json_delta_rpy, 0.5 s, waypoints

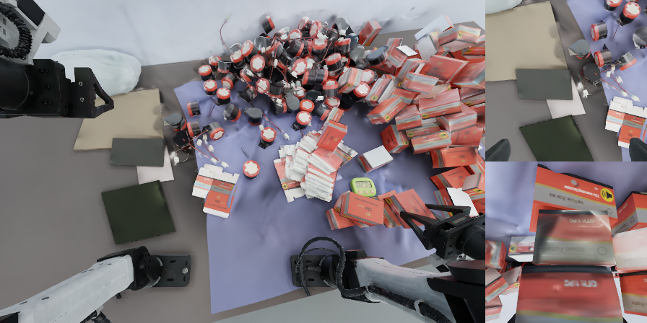R 127 -406 123, 65 23 -72, -33 94 0, 52. L 278 274 317, 50 0 -87, 0 -100 0, 94. Camera 58 -3 561, 41 0 -91, 0 -100 0

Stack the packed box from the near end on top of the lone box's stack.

{"right": {"position": {"x": 2.4, "y": 4.1, "z": 4.1}, "rotation": {"roll": 0.9, "pitch": -1.0, "yaw": 0.4}, "grip": 0.49}, "left": {"position": {"x": -0.1, "y": -0.1, "z": 0.0}}}
